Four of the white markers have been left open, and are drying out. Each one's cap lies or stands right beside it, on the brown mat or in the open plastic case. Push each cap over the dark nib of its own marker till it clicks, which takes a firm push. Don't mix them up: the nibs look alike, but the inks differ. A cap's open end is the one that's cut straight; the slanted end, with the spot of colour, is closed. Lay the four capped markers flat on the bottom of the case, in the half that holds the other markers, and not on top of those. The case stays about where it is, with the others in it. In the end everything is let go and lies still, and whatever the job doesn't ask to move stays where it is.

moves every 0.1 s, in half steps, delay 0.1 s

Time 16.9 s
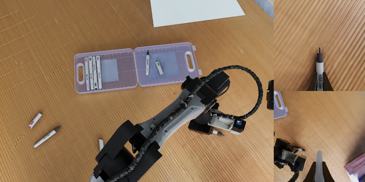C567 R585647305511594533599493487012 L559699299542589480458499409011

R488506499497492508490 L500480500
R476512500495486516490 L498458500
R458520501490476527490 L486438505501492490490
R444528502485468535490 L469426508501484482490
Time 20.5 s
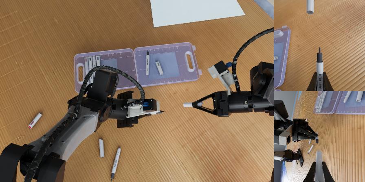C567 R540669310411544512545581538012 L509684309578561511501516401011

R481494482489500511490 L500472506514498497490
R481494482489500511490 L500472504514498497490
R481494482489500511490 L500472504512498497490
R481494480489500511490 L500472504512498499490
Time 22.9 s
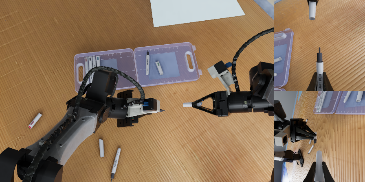C567 R540670310411544512545581538012 L510682309579560513501519402011

R486496475493498509490 L514496497506498500490
R488494477493500509490 L512490503506496500490
R487492481495500508490 L505490508506496500490
R489490483495500508490 L499490510508496503490
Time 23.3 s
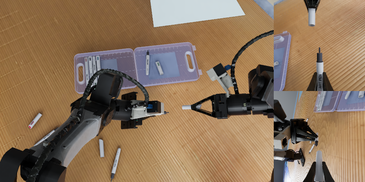C567 R539670308410543511544582536012 L513682307580559511500519402011

R489492487495500508490 L497492510508496503490
R491492487495500508490 L497492510508496503490
R491492487495500508490 L497492510508496503490
R491494487495500508490 L497492510508496503490
R491494487495500508490 L497492510508496501490
R491494487495500508490 L497492510508496501490
R491492489495500508490 L497492508506496500490
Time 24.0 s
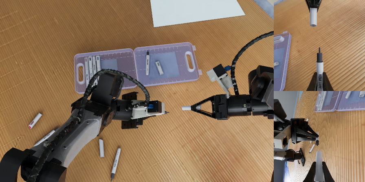C567 R539670307410543511544582536012 L513682308580559512500519402011

R491492489495500508490 L496492506506496502490
R491492489496500506490 L496494506506496502490
R493494489496498506490 L496494506506496502490
R493494489496498506490 L496494506506496502490
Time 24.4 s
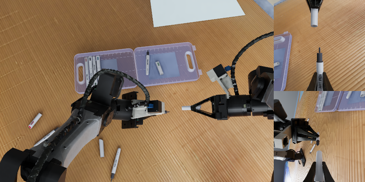C567 R539670307410542511543583536012 L513682308580559512500520402011

R493494489496498506490 L496494506506496502490
R493496491496500506490 L496494506506496502490
R493496491496500506490 L496494506506496502490
R493496491496500506490 L498494506506498502490
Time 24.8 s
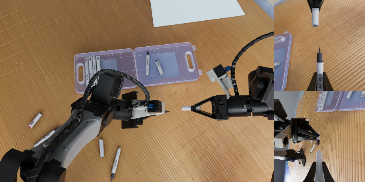C567 R539670307410542511543583536012 L513682308579559512501520402011

R493496491496500506490 L498498504
R493496491496500504490
R495496492496500504490
R495496492496500504490
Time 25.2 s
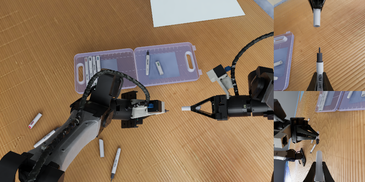C567 R539670307410541511542583536012 L513681308579560514501522402011

R495496492496500504490
R495496492496500504490
R493496491496500504490
R494496494496500504490
R494496494
R494498496
R494498496
R494498496
R496498496
R496498496
R496498496
R496498496
R496498496
R496498496
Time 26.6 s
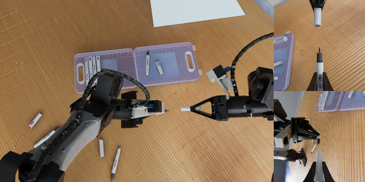C567 R538669306409541511542584536012 L513681308579560515501522402011

R496498496
R498498496
hold
hold
hold
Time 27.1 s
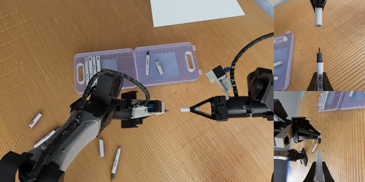C567 R538669306409540510541584535012 L513681308579560515501522402011

hold
L504498500
L508498501
L512496499
L514494499
L516492501
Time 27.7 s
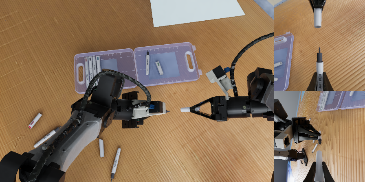C567 R538669306409540510541585534012 L513681308579560514500523403011

L516490503
L516488503
L518486505
L513484509
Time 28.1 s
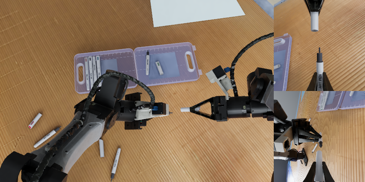C567 R538669306409540510541585534012 L515681307578561514500522403011

L509484511
L505484512
L505484512
L505484512
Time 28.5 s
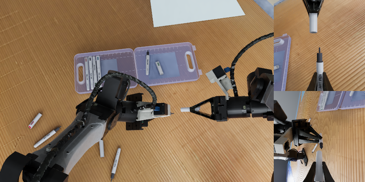C567 R538669306409540510541585534012 L516681307578561513500522402011

L505484512
L505484512
L505484512
L505486510
L506488506
R502506500 L504492502
R502508500 L504492502
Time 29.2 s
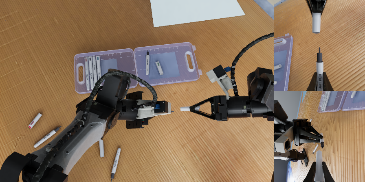C567 R537668306408539511540585535012 L516680308578561515501522402011

R502508498 L506492502
R502506500 L504492502
R502508498 L504492502
R502508500 L504492502
R502508500 L506492502
R502508498 L504492502
R502508500 L506492502
R502508500 L506492502
R504512498 L506492502
R506518496 L506492502
R506520496 L506492502
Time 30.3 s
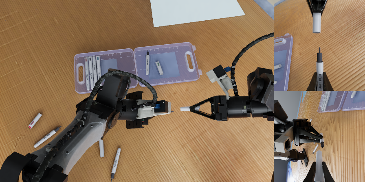C567 R537668306408538511540585535012 L516680308578561515501522402011

R504520496 L506492502
R504520496 L504492502
R506520496494498496490 L502494502
R506522496494498496490
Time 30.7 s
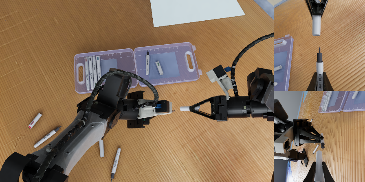C567 R537668306408537511539585536012 L517680308578561515501522402011

R506522496494498496490
R506522496494500496490
R506522498492500495490
R506522498492500495490
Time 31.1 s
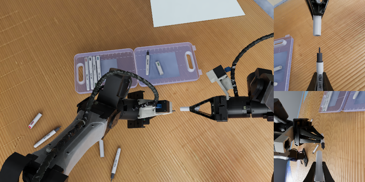C567 R537668306408537511538584538012 L517680308578561514501522402011

R506522498492500495490
R506522498492500495490
R506522498492500495490
R506522498492500495490
R506522498492500495490
R506522496493500493490
R506518496494500494490
R506516496497498492490
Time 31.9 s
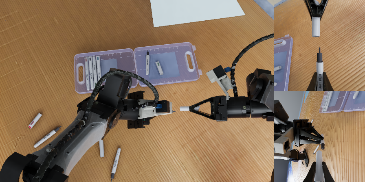C567 R537668306407536511537586536012 L517680308578561514501522402011

R506516496497498492490
R506516496497498492490
R506516496497498492490
R506516496497498492490
R506516496497498492490
R506516496497498492490
R506514496497498492490
R504514496499498492490 L502496502
R504512496499498492490 L502496502
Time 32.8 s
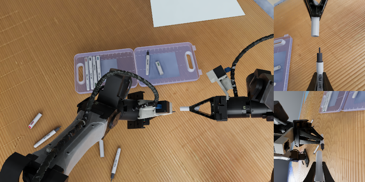C567 R537669306407536511537586535012 L517680307578561514501521402011

R504512494499498492490 L502496502
R504512494499498492490 L502496502
R504512494499498492490 L502496502
R504512496499498492490 L502496502
R504512494499498492490 L502496504
R504512496498498494490 L502496504
R504510496498498494490 L502494504
R504510496498498494490 L502494504
R504510496498498494490 L502494504
R502510496498498494490 L502494504
R502510496498498494490 L502494504
R502510496498498494490 L502496504
R504510496498498494490 L502496504
R504510496498498494490 L502496504
R502510496498498494490 L502496504
R502510496498498494490 L502496504
R502510496498498494490 L502496504
R502510496498498494490 L502496504
R502510496498498494490 L502496502
R502510496498498494490 L502496502
R502510496498498494490 L502496502
R502510496498498494490 L502496502
R502510496498498494490 L502496502
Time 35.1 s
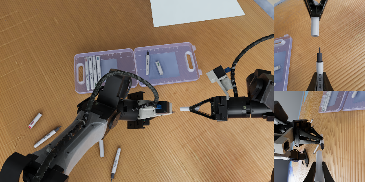C567 R537669306407536510537586535012 L517680307578561514501521402011

R502510496498498494490 L502496502
R502510496498498494490 L502496502
R502510496498498494490 L502496502
R504510496498498494490 L502496502
R502510496498498494490
R502510496498498494490
R502512496498498494490
R502512496498498494490
R502512496498498494490
R502512496498498494490 L490502503
R502512496498498494490 L482506503
R502512496498498494490 L480506502
R502512496498498494490 L476510502
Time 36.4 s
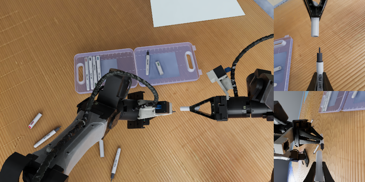C567 R537669306407536511537586535012 L517680308578561514500522403011

R502512494498498494490 L476510502
R502510494498498494490 L478512498
R492482505505502508490 L478536476487500509490
R485464515509504517490 L473556466481500517490
